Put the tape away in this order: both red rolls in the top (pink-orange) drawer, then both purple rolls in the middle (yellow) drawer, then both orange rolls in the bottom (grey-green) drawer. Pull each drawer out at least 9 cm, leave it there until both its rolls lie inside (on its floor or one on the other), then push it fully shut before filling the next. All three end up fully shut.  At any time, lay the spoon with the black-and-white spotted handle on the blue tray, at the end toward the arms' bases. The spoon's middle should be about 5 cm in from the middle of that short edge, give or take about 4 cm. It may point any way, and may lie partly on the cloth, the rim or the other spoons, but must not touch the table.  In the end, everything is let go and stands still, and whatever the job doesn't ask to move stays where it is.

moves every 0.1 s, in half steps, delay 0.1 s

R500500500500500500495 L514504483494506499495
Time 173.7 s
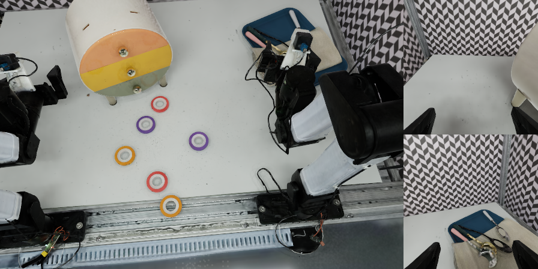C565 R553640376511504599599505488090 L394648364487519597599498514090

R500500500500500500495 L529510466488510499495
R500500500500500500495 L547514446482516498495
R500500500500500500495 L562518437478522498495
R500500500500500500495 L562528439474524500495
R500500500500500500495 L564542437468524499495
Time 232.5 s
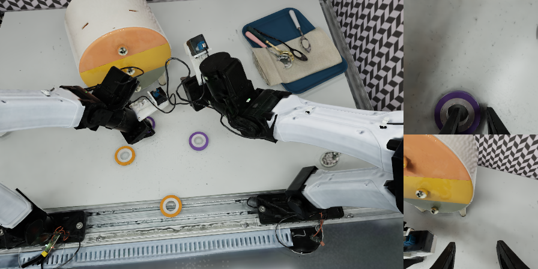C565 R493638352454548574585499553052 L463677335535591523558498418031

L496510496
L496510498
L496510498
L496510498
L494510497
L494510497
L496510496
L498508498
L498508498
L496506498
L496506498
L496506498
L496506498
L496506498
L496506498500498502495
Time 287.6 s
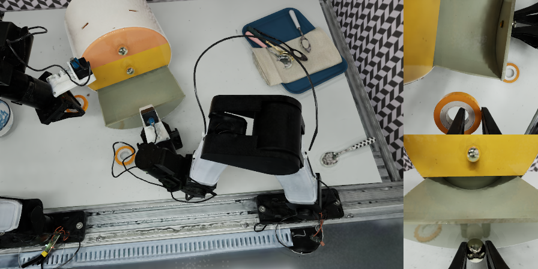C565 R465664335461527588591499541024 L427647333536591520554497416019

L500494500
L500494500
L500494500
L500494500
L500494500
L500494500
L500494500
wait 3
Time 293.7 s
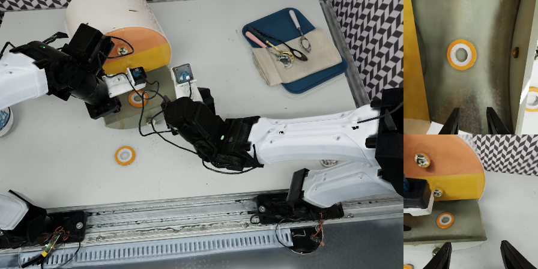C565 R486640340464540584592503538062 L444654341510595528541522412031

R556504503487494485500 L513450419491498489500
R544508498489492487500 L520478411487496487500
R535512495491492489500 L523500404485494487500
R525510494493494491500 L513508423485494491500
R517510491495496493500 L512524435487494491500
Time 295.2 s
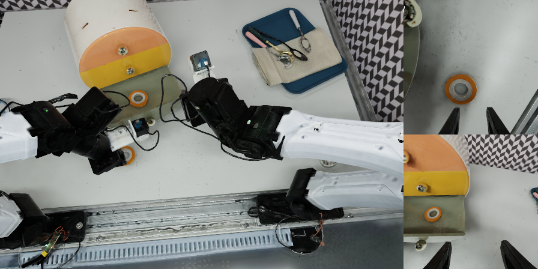C565 R496638343465548580591499541062 L449666310521597514546503411031

R509500495 L508510505499498490500
R508500497 L504514502499498494500
R508504497 L504516504
R508504497 L504514504
R506504497 L504514504
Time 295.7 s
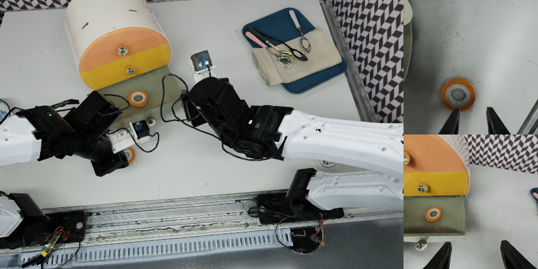C565 R496638342464548580591499541062 L450669310523596514546501411031

R506504497 L504508504
R506504497 L504502504
R506504497 L504498504
R506504497 L502496502
R506504497
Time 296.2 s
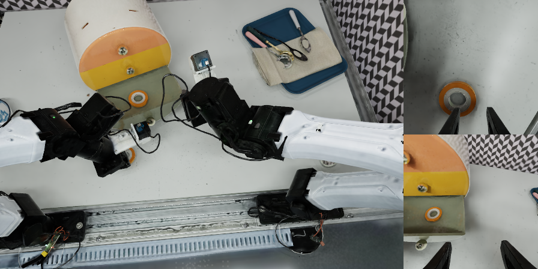C565 R496638342464548580591499541062 L450671310524596514546502411031

R506504499
R504506498
R502504500
hold
hold
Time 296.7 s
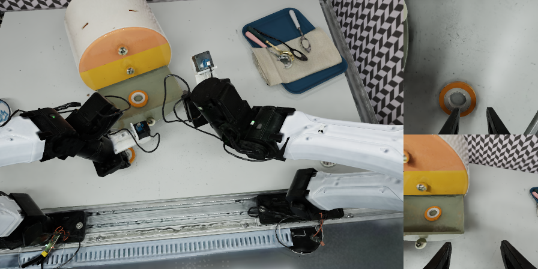C565 R497638342464548580591499541062 L450671310524596514547501412031

hold
hold
hold
L498506502
L498514502
L498520504
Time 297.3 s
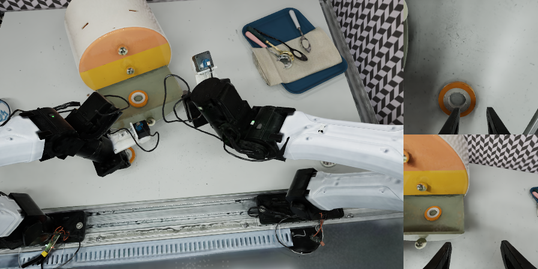C565 R497638342464548580591499541062 L450671310525596513547500412031

L500524504
L501518506
L504520504
L504518504
L502520504
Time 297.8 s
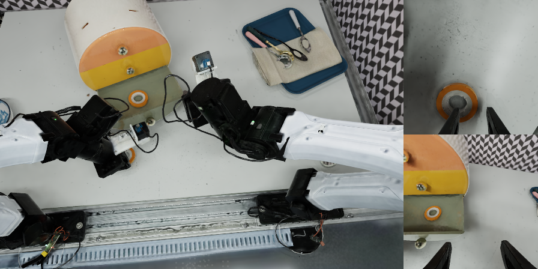C565 R497638342464548580591499541062 L450674311525596513548500412031

L500522504
L501522506
L502518504
L502512502
L502506502
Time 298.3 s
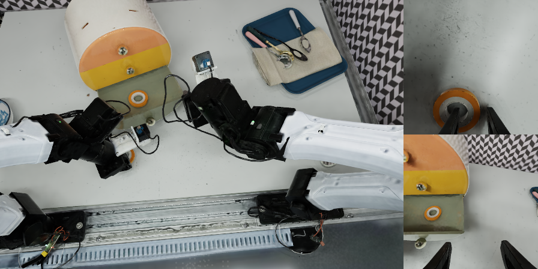C565 R497638342464548580591499541062 L450677311525596513548500412031

L502506502
L500506500
L500506500
L500506500
L500506500
L500506500
L500506500
L500506500
L500506500
hold
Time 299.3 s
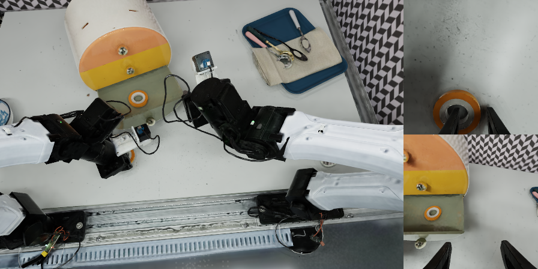C565 R497638342464548580591499541062 L450678311525596514548500412031

hold
hold
L500502500500500500495
L498502500500500500495
L498502498498500500494
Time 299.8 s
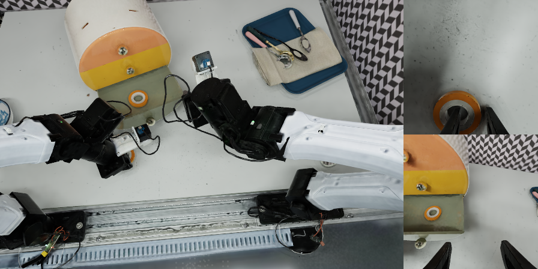C565 R497638342464548580591499541062 L450678311526596514547500412028

L498502498498500500494
L498502496498500500494
L498502496498500500494
L498502496498500500494
L498502496498500502494
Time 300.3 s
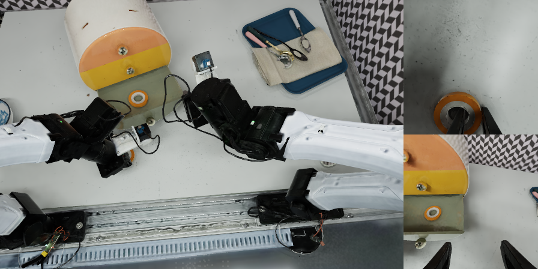C565 R497638342464548580591499541062 L450678312526596514547500412019

L498502496498500502495
L498502496498500502495
L498478496498500502507
L498456496
L506418503502502504500
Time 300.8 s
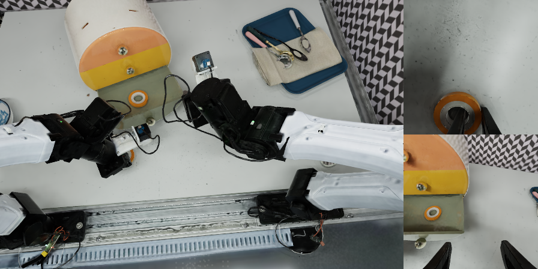C565 R497638342464548580591499541062 L450677311525596513547500412018

L515384511508502503500
L520364528513504509500
L515364531513506517500
L497382552512506523500
L480402568511506529500
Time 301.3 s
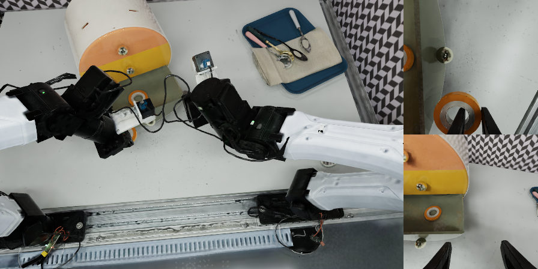C565 R497638342464548580591499541062 L456654319527594520545506411018

L463450573507506531500
L453480578505504533500
L455500578505506531500
L469498551504506522500
L481508553507508517500
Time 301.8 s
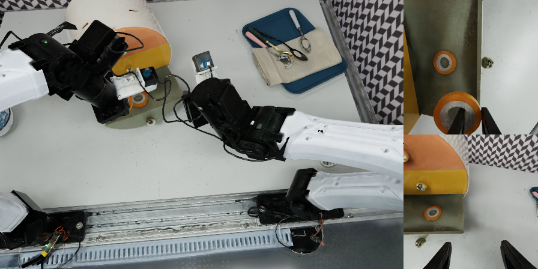C565 R497638342464548580591499541062 L453647335513596523541516410018

L487520555507506515500
L491528561505504514500
L503536560507502511500
L515530552510502505500
L517516540512502501500
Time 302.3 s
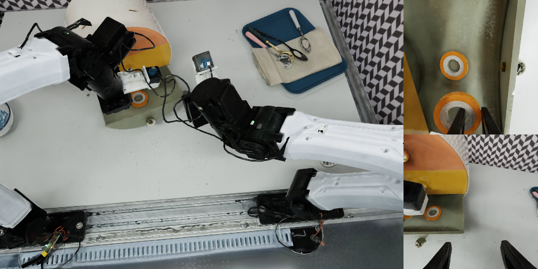C565 R497638342464548580591499541062 L451655342505598520537517409018

L517512536510500499500
L515512531510500499500
L516516527508500501500
L512514523506500501500
L510512519
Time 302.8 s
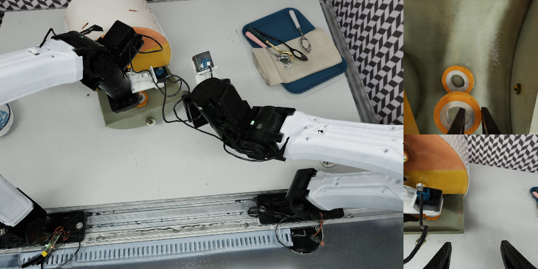C565 R497638342464548580591499541062 L454661347506597522536519409018

L511508517
L509508517
L509510515
L509510515
L507504513
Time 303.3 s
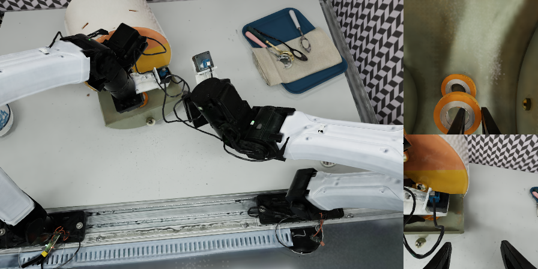C565 R497638342464548580591499541062 L455664349506597523537519409018

L505500510
L503496508
L501496508
L501496508
L501496506
L501496506
L501496506
L501496506
L501496506
L501496506
L499496506
L501494506
